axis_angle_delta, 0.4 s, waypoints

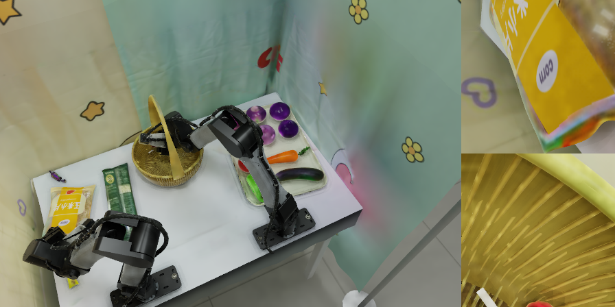R 490 38 34, 62 52 -59, 79 -40 48, 36. L 238 418 81, 82 16 -55, -50 -26 -83, 60. Camera -417 143 1164, 54 -24 -81, -42 -91 -1

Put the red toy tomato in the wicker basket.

right position: -10.0 -10.3 7.5; rotation: -0.11 0.75 -0.65 26.5; gripper: 3.6
left position: 0.0 0.0 0.0; rotation: -0.39 -0.54 -0.75 0.1; gripper: 6.0
